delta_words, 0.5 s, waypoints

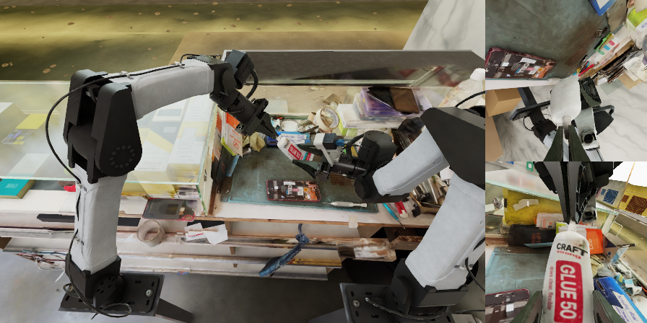R 150 459 408, -90 10 42, 38 -28 88, 49. L 74 403 428, 75 64 -17, 59 -52 62, 7. Camera 573, -2 77 64, 100 2 0

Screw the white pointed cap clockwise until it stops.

R left 2 up 3 near 1 tipaway 1 ccw 1 close 11 L right 1 down 4 near 5 tipaway 42 cw 37 tipright 9 close 4
